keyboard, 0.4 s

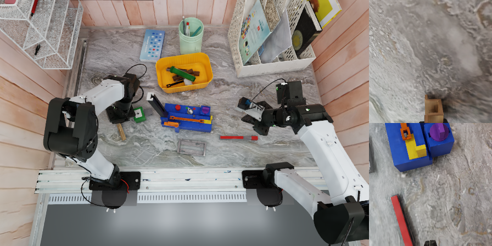R 216 681 229, -53 82 22, 38 0 93, 0. L -290 786 257, -39 90 -19, 82 44 38, 12. Camera 808, -1 95 30, 100 1 0

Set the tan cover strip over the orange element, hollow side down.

L> r12 w3 i1 x5
